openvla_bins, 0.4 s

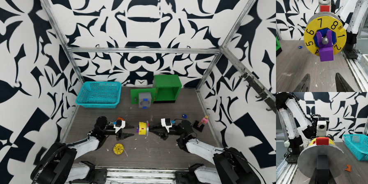R 71 209 654, -100 -6 -3, 2 -76 65, 14. L -35 232 691, 100 5 4, -1 77 -64, 45. Camera 873, 1 -65 -76

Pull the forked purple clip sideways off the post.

128 128 128 128 128 128 0 128 128 128 128 128 128 118
